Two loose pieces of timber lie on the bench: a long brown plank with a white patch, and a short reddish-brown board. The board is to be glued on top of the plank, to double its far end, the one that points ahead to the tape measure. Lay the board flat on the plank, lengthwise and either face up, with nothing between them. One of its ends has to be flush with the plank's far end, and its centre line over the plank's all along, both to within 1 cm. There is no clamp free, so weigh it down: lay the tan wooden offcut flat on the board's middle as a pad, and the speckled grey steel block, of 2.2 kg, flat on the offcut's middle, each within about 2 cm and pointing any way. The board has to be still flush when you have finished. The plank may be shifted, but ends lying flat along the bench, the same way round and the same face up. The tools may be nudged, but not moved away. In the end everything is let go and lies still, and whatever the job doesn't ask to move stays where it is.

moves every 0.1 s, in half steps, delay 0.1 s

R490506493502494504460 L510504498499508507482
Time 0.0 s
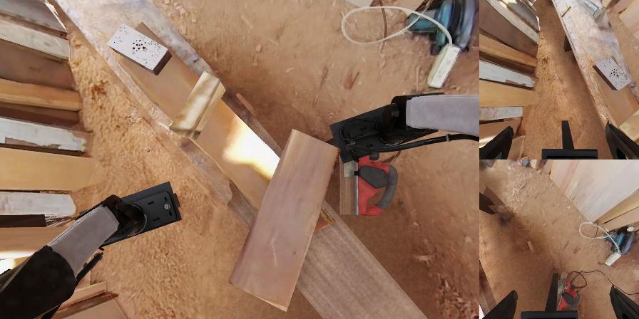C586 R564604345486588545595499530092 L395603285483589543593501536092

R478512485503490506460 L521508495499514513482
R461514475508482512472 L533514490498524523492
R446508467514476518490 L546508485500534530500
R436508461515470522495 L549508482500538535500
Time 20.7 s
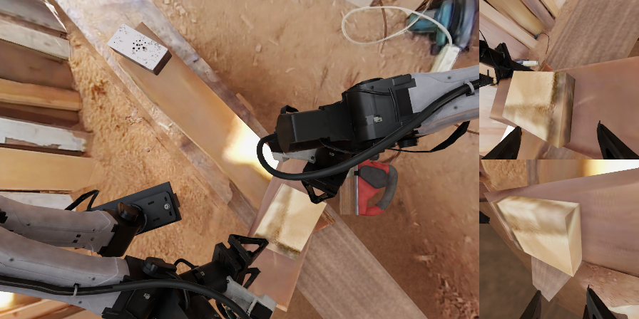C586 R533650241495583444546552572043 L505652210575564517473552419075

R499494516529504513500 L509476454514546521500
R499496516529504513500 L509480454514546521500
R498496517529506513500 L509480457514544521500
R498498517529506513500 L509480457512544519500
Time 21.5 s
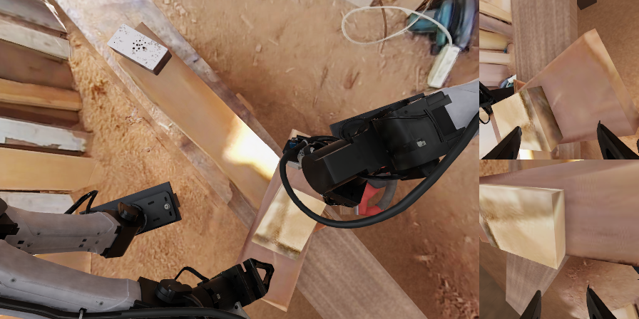C586 R540652242493593464540535584043 L504653200556583504429551450075

R494494516529508516500 L508480459511544521500
R494494516528508517500 L508480459511544521500
R491492516528508517500 L508480459511544521500
R491492516525508517500 L508480456511544521500
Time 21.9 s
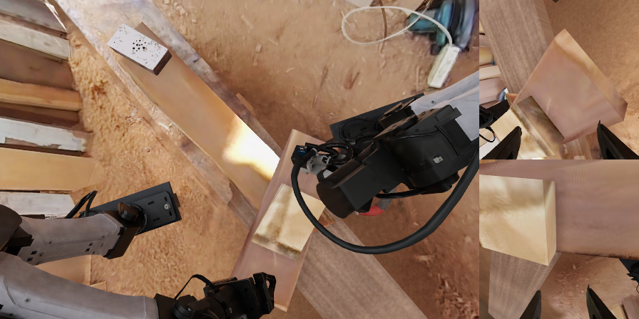C586 R543653242491597477538525589043 L503654197543590503414542471075

R491492513525508517500 L506482454509546519500
R492494515525508517500 L506482454509546519500
R491494513526508519500 L505484456509544519500
R489494512526510519500 L503484455510544522500
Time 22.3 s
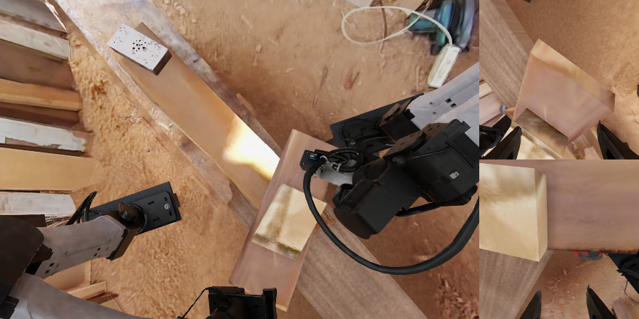C586 R546654243488599488535516592043 L503654192530595505405531494075

R489496512526510519500 L503486455510544522500
R488498510525510517500 L505488456508544521500
R489500509524508519500 L505490456508544521500
R490506508524508519500 L504496457510544522500
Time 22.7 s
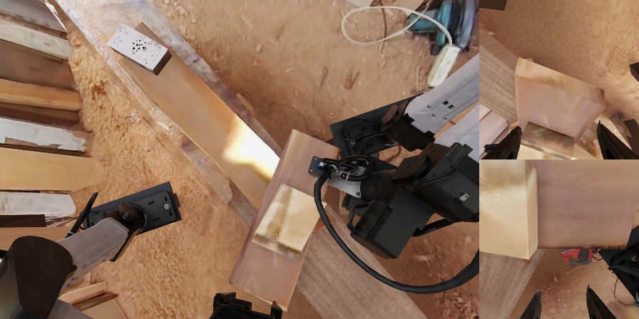C586 R548655243486599499534506594043 L502655188519598509402518513075

R490512508524506519500 L504502457510542522500
R486508509518508516500 L504500466502530515500
R484510512513508515500 L503502473501522511500
R484510512509506514500 L505500477498518509500
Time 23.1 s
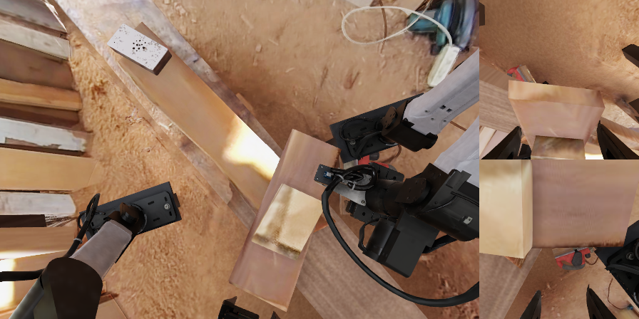C586 R550657243482598508535499594043 L502657184509598515406504533075

R485516513510504512500 L505504477498516509500
R487518515510504509500 L502504480498512509500
R485516513509504511500 L502504483495510506500
R486514512508502510500 L503504481494506503500
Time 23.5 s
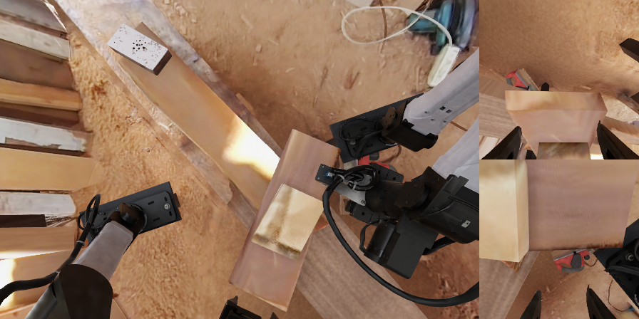C586 R550659243481598510536497593043 L502660183507598517408500539075

R486514512508502510500 L502506483494504503500
R485512511508502510500 L501506484494504503500
R485508511508502510500 L501502487494502503500
R485506511506502508500 L499500489494502503500
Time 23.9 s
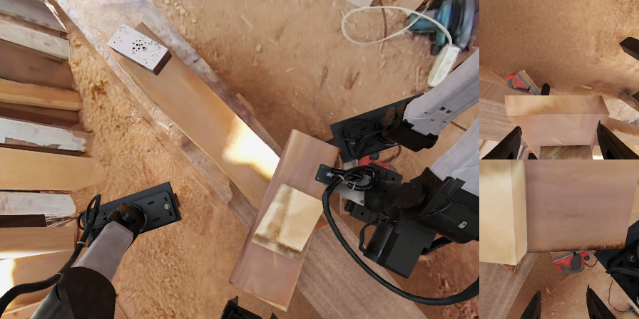C586 R550660243481598511536497593043 L502661182507598517408499540075

R486506512506502508500 L499500489494502503500
R486506512506502508500 L499500489494502503500
R486506512506502508500 L499500489494502503500
R486506512506502508500 L499500489494500503500
R485506511506502508500 L499498489494500503500
R486504509506500508500 L501498490494500503500
R490502508503500506500 L501496490493500502500
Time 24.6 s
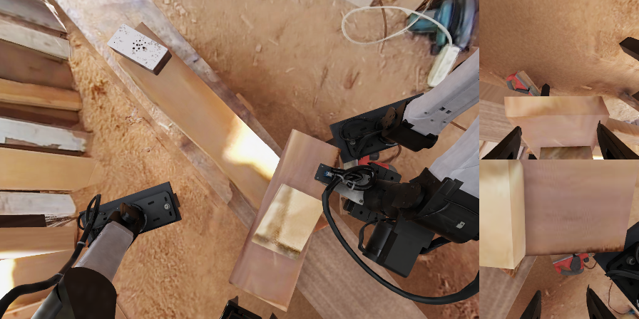C586 R549660244479597512536496593043 L502661182506598516408499540075

R492500506 L501496490
R493500505 L502496491
R493500505 L501496493
R493500505 L501496493
R493500505 L501496493
R493500505 L501496493
R493500505 L501496493
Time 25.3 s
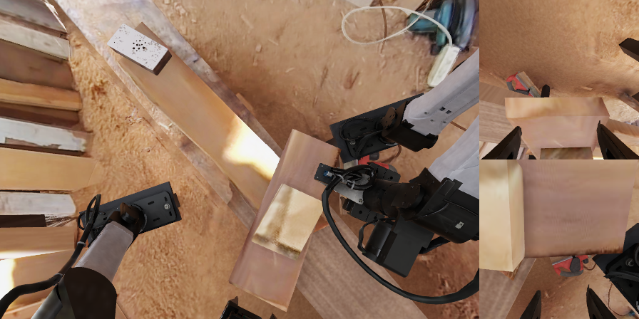C586 R549661244478597513536496593043 L502661182506599516408499540075

R494500503 L503496494
R496498502 L504496496
L503496497
L504496498
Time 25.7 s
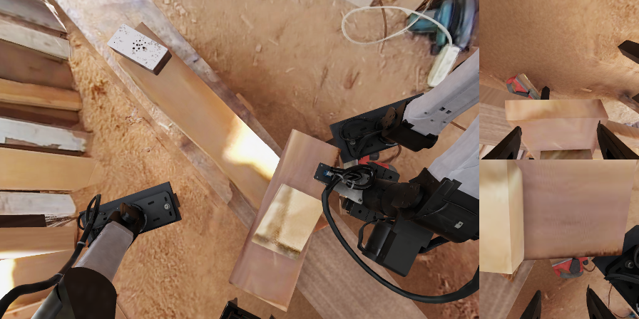C586 R548661245477597513536496593043 L501661181505599514409499541075

L504496498
L504496498
L504496498
L506496500
L504496498
R499512499500502500460 L506506497500500497509
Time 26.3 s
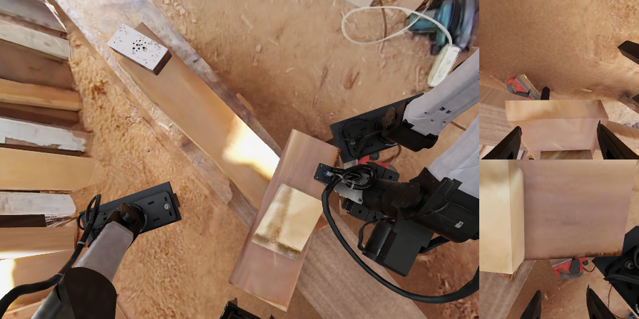C586 R548661245477596513535496593043 L501661181505599514409499541075

R500526497499502501460 L508518494500500497509
R499544501501502501482 L506538497
R502556507 L496558502
R500550508506502497500 L488560510507500507500
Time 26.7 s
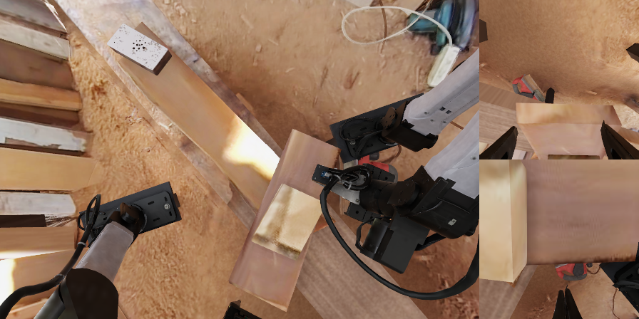C586 R547665243475596510535499593000 L504664179509599511409503541083

R502542510506502497500 L485552513507500507500
R500524508506502497500 L491532513504500504500
R499514510506502497500 L492518515
R493508510503504497500 L495512520
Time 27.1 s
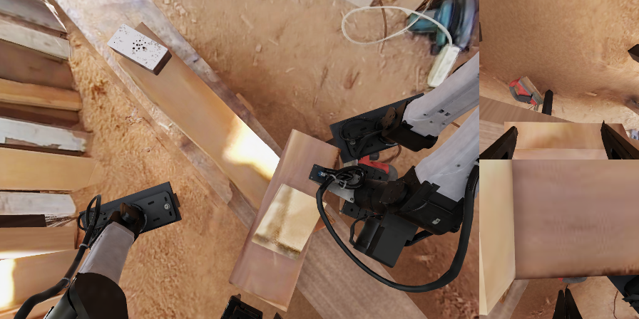C586 R547670244476596512536498593000 L504670179507599512409502541083

R488508510 L498510523
R486508512 L501508528504498504500
R488506510503500497500 L506506535504496501500
R491506510504500498500 L508508542508494500500
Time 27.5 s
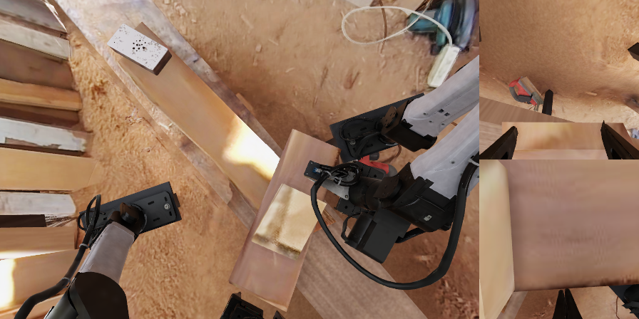C586 R544670245476596512538498592000 L504670181507599512409501541083

R492504509504500501500 L509508546514494499500
R486500525503498503500 L522502547513484498500
R478496539500494503500 L538500551513474498500
R473498554500490503500 L548500554513466498500
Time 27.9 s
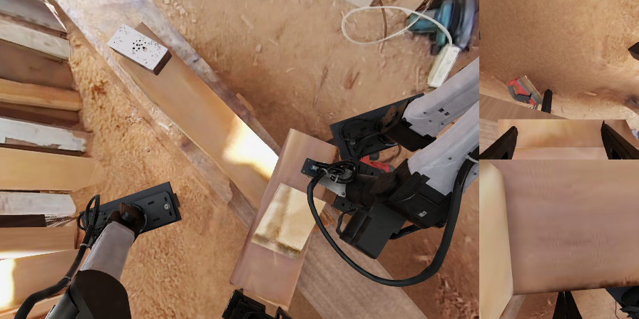C586 R543670248476596511539499592000 L506670183506599512407501537083

R474500552501484501500 L548502557514464496500
R475504548503480500500 L545502560514464496500
R477504544501478499500 L541504562515464498500
R486504530503480497500 L531506558515472498500
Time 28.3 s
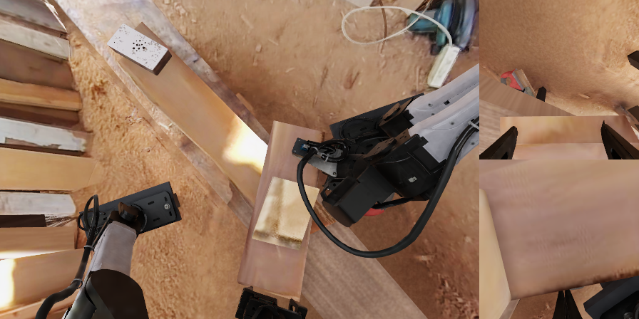C586 R538670256474596509537501593000 L512670186504599512403501524083

R488504522501482496500 L527506557515474498500
R490504517500484497500 L522508556517476499500
R488504516500486497500 L524508557517476499500
R492502512499488499500 L520510556517478499500
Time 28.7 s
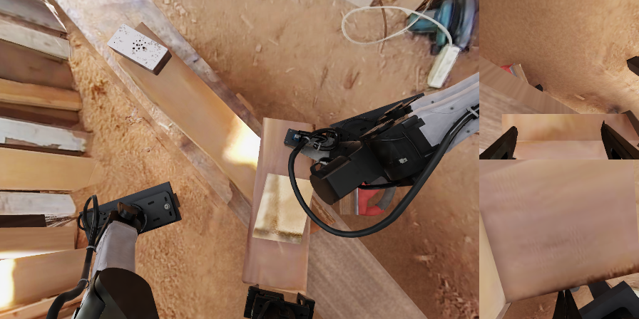C586 R535670261473596509531500595000 L515669188503599511401501515083

R495504506498490496500 L517510553518480501500
R496504504497490497500 L515512554517480502500
R493504505497492497500 L515512554517480502500
R495504506497492497500 L515512557518480501500
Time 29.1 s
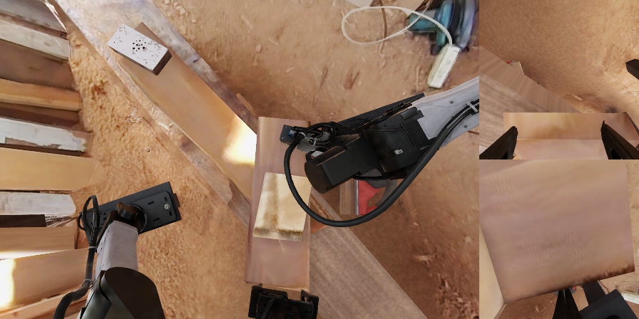C586 R533670263473596509528499596000 L517669189502599511401501511083

R496504504496492496500 L514514556518480501500
R499504499496494496500 L510514555518484501500
R501506496496494496500 L508514553517486502500
R502504491496496496500 L507514552519486503500
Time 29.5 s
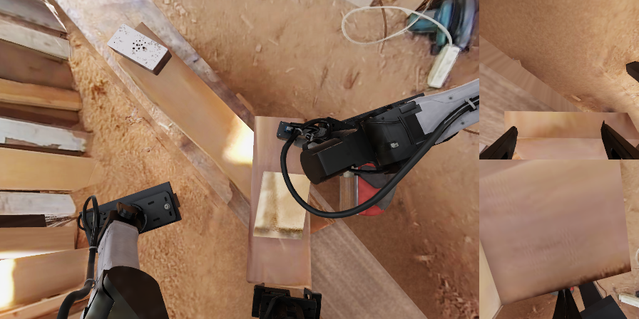C586 R532670265473596508526499597000 L518669190502599511400502507083

R502504491 L505514551519486503500
R502504491 L505514551518488501500
R502504491 L504514549518488501500
R502504491 L502516551517488502500
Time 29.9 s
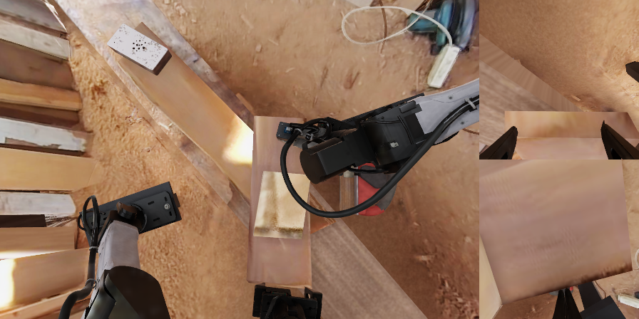C586 R532670265473596508525499597000 L518669190502599511400501507083

R502504491 L502516551519488503500
R502504491 L502516551519488503500
R503504494 L504516549518488501500
R501502496 L504516549518488501500
L502516551519488503500
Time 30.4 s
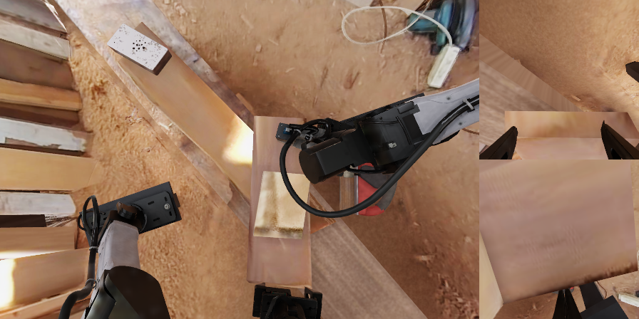C586 R532670264474596506525500597000 L518669190502599511400501507083

L501516552519488503500
L504516549518488501500
R496502504506498497500 L505516554519486503500
R491502510510496492500 L506518559519482503500
R478500518508494494500 L512520567519476503500
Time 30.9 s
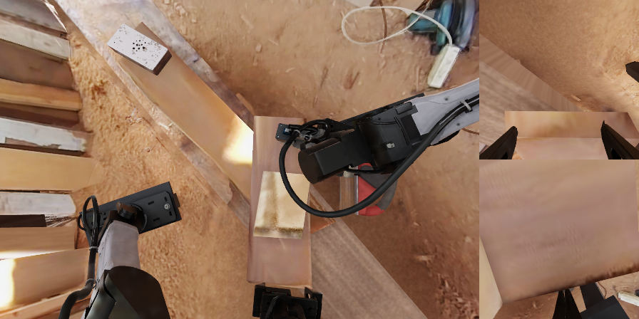C586 R533672265478597508525498597000 L519669190502599511400501506083

R462490524504494501500 L513522574520472505500
R446482527500490508500 L517524586522466506500
R440480527498486509500 L517526591522464506500
R439482528499482507500 L515528597523462507500
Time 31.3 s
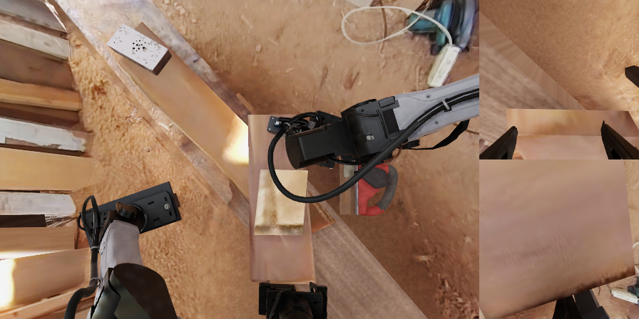C586 R528673271479597509525496597000 L522668193501600509400502496083

R438484527499480507500 L512528600523460507500
R436484526497480506500 L508528602524460509500
R436484526499480504500 L506530603523460510500
R435484524499480504500 L502530605525460512500
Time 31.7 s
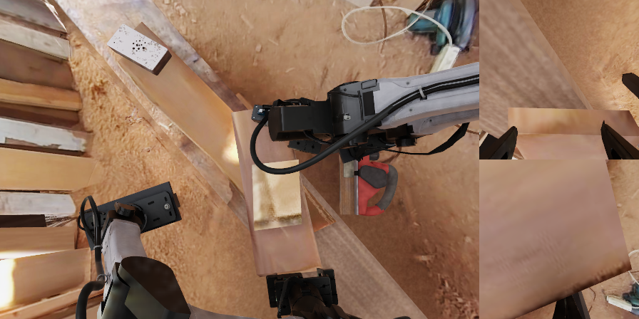C586 R522673276479597508520496598000 L525668199500600509402502483083

R430484523497480506500 L502530605525462512500
R429482522498480509500 L499532608525462512500
R426482519498482509500 L498534609526464510500
R424482518498482509500 L497536605525464512500
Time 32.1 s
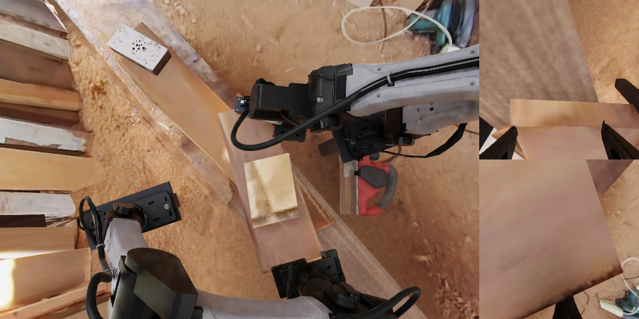C586 R513673282479598506513497599000 L527668208497600507407500464083

R422484518499484507500 L492536601525466512500
R420484517499484507500 L492536598523464513500
R420484517499484507500 L491536600523464513500
R420486514499486507500 L489536598523464513500
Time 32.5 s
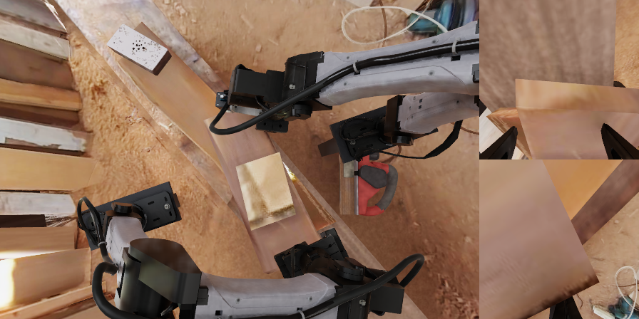C586 R504674285480598504506497600000 L528668215494600507413498451083

R416484513498486509500 L486536598525464512500
R409482511496486510500 L474536598523468513500
R500500500500500500500 L500500500500500500500
R500500500500500500500 L500500500500500500500
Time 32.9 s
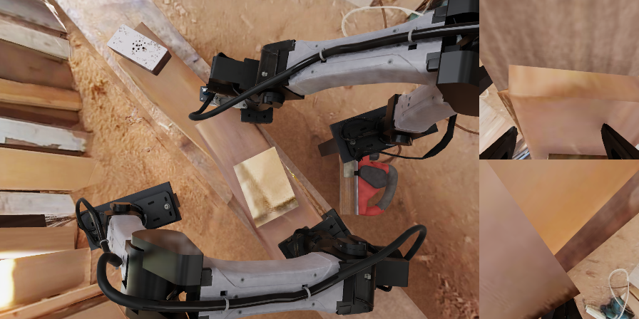C586 R498675290482598505503496600000 L530668223494600508419500441083

R504498496
R493494496
R493494496
R498486493 L500488500
R502480491 L500474500
R512472487 L505468483503504500500
